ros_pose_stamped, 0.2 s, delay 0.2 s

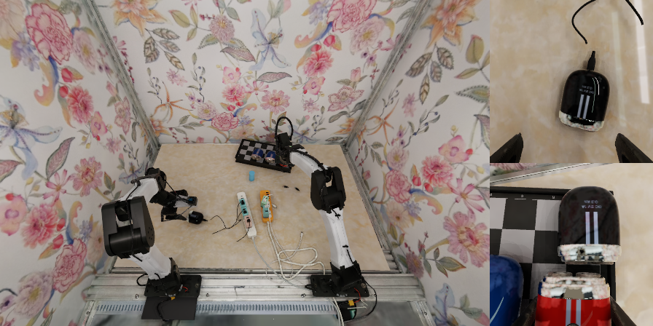R 579 -173 60, 55 -15 -82, -24 -97 1, 57. L 283 300 73, 9 -44 -89, -99 7 -14, 82. Camera -137 34 890, 64 1 -77, 0 -100 -1
right_pose: {position: {x: 0.5789, y: -0.1727, z: 0.0599}, orientation: {x: 0.948, y: -0.115, z: 0.295, w: 0.041}}
right_gripper: {position: 0.0569}
left_pose: {position: {x: 0.2835, y: 0.2997, z: 0.0727}, orientation: {x: 0.651, y: -0.723, z: 0.198, w: 0.116}}
left_gripper: {position: 0.0820}

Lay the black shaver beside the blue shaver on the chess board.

right_gripper: {position: 0.0460}
left_pose: {position: {x: 0.2762, y: 0.2953, z: 0.0708}, orientation: {x: 0.642, y: -0.731, z: 0.197, w: 0.124}}
left_gripper: {position: 0.0834}
